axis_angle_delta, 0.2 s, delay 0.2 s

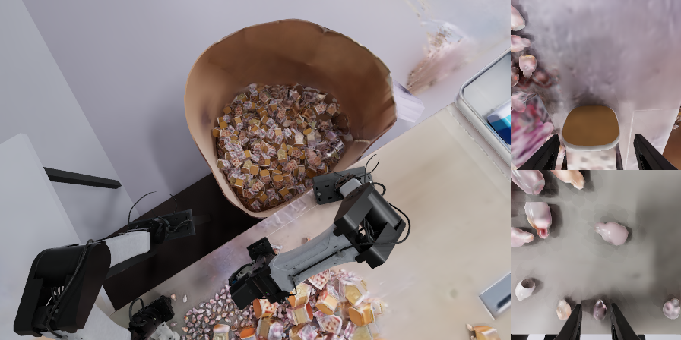R 231 -336 17, -3 0 -100, 33 -94 -1, 28. L 153 7 40, 0 0 -100, -96 -29 0, 73. Camera -6 12 816, -15 3 -99, 21 98 0

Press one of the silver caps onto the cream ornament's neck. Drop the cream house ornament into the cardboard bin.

right position: 0.4 -0.2 -0.4; rotation: -0.38 -0.83 -0.41 1.2; gripper: 2.8
left position: -0.1 0.5 -1.1; rotation: 0.39 0.01 0.92 1.0; gripper: 7.2
